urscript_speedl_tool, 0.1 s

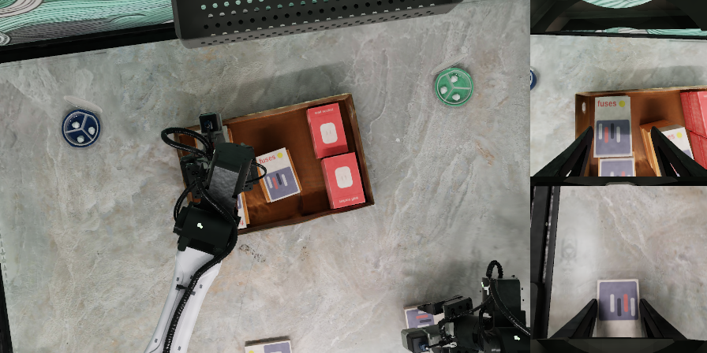R 301 1241 -221, -52 85 -2, -15 -7 99, 56. L -79 1156 92, -5 83 56, 99 -5 15, 77. Camera 1273, 0 100 4, 100 0 0

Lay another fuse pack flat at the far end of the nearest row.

speedl(in_tool([-0.001, 0.004, -0.001, -0.03, -0.02, -0.02]), a=5) # right
rq_move(135) # right
speedl(in_tool([0.004, 0.003, 0.005, 0.02, 0.04, -0.01]), a=5) # left
rq_move(40) # left
